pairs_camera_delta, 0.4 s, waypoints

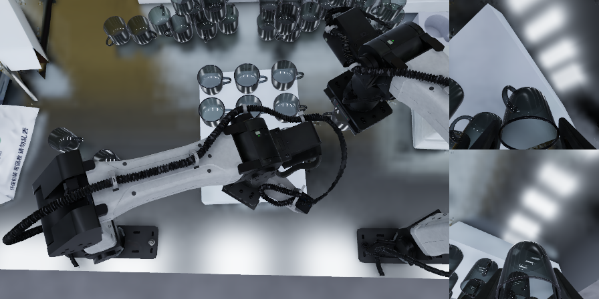R 233 -68 739, 6 24 97, 50 83 -23, 51. L 56 60 755, 7 25 97, -53 83 -18, 63. Camera 851, -7 -25 -96

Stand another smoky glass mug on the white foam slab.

R: position x=-30 y=+30 z=-50 rotation rx=-3.8 ry=-12.3 rz=-50.0 grip=-9 | L: position x=-60 y=-25 z=-35 rotation rx=-0.3 ry=-1.5 rz=-5.6 grip=-1
